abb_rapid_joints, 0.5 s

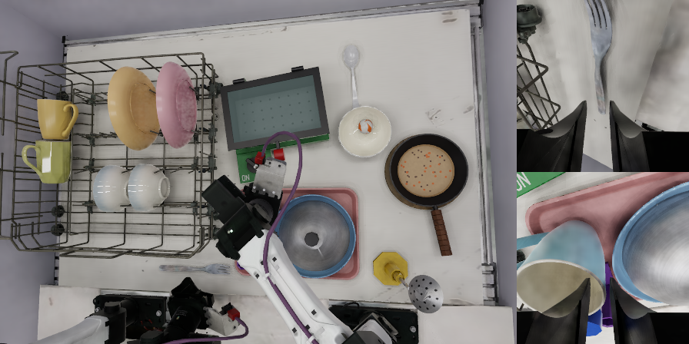R joints 43 103 79 -58 9 58, 247 -68 98, 20 -3 -98, -26 -97 -3, 20. L joints -90 79 42 -48 -27 2, 79 119 68, 45 -8 -89, -89 -2 -45, 21. Camera 288 -206 876, 8 19 -98, 0 -98 -19
T_ROB_R: MoveAbsJ [43.4,103.4,78.6,-57.8,9.0,57.6], vmax, fine, tool0;
T_ROB_R: g_MoveTo 19.6;
T_ROB_L: MoveAbsJ [-89.7,78.9,41.7,-47.6,-26.8,1.5], vmax, fine, tool0;
T_ROB_L: g_MoveTo 21.5;

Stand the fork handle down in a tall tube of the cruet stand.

T_ROB_R: MoveAbsJ [44.2,101.1,85.8,-67.6,9.0,58.5], vmax, fine, tool0;
T_ROB_R: g_MoveTo 19.7;
T_ROB_L: MoveAbsJ [-89.5,78.9,41.9,-47.8,-26.8,1.6], vmax, fine, tool0;
T_ROB_L: g_MoveTo 20.5;
